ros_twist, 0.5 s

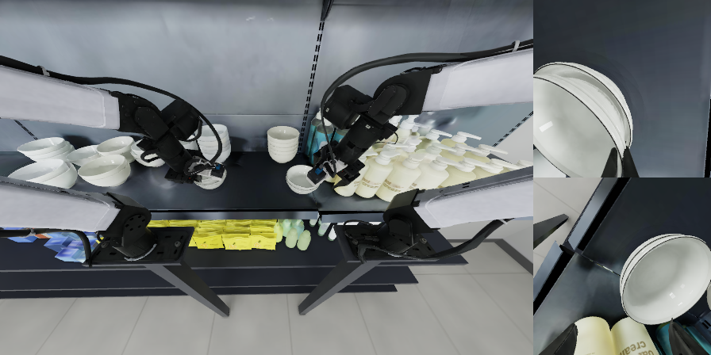R 161 -176 103, 24 18 -96, 76 58 30, 72. L 190 219 67, 32 -8 -95, -93 18 -33, 2. Camera -169 8 394, 74 -2 -67, -2 -100 1

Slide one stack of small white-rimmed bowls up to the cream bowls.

right_twist: {linear: {x: 0.000, y: 0.000, z: 0.000}, angular: {x: 0.00, y: 0.00, z: 0.00}}
right_gripper: {position: 0.072}
left_twist: {linear: {x: -0.002, y: 0.011, z: 0.000}, angular: {x: 0.00, y: 0.00, z: 0.00}}
left_gripper: {position: 0.000}
